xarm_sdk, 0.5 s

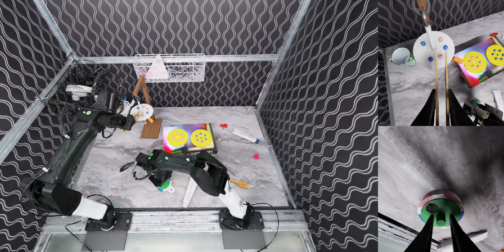R 176 70 35, 0 0 -100, 72 -69 0, 30. L 375 205 285, 59 -21 -78, -34 -94 0, 20. Camera -126 -70 867, 63 0 -78, -1 -100 -1
right.set_servo_cartesian([176.3, 69.8, 34.6, 179.8, 0.0, 46.4])
right.set_gripper_position(287)
left.set_servo_cartesian([375.4, 205.0, 285.0, -179.8, -38.8, -20.0])
left.set_gripper_position(194)

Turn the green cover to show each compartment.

right.set_servo_cartesian([165.6, 57.9, 65.9, 180.5, -6.8, 45.6])
right.set_gripper_position(283)
left.set_servo_cartesian([375.2, 205.1, 284.9, -179.8, -38.8, -20.0])
